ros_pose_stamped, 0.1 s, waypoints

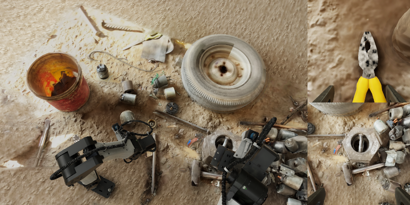R 275 -255 327, 48 0 -88, 1 -100 1, 94. L 217 177 15, 25 53 -81, 87 -50 -6, 69. Camera 50 -70 1072, 36 17 -92, 43 -90 0
right_pose: {position: {x: 0.2753, y: -0.2548, z: 0.3270}, orientation: {x: 0.969, y: 0.007, z: 0.246, w: 0.001}}
right_gripper: {position: 0.0940}
left_pose: {position: {x: 0.2171, y: 0.1769, z: 0.0153}, orientation: {x: -0.827, y: -0.470, z: -0.253, w: 0.177}}
left_gripper: {position: 0.0687}

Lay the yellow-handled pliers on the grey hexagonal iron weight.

left_pose: {position: {x: 0.2285, y: 0.1731, z: 0.0147}, orientation: {x: -0.825, y: -0.475, z: -0.266, w: 0.152}}
left_gripper: {position: 0.0680}
